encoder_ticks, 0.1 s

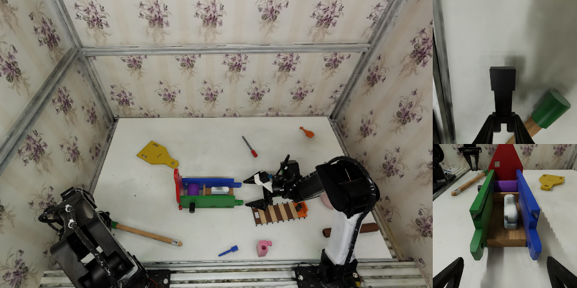R joints 12 113 38 28 -70 -44, 293 -74 46, 2 97 -25, 100 -2 1, 94. L joints 43 74 40 -55 -1 -58, 134 431 39, -1 0 -100, 98 19 -1, 23. Camera -149 59 875, 64 -2 -77, -2 -100 0
2187,3337,2485,2368,1255,1546,94,2536,2895,2500,1417,2039,1389,23

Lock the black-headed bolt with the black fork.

2187,3338,2485,2364,1257,1546,94,2535,2886,2507,1398,2039,1386,11
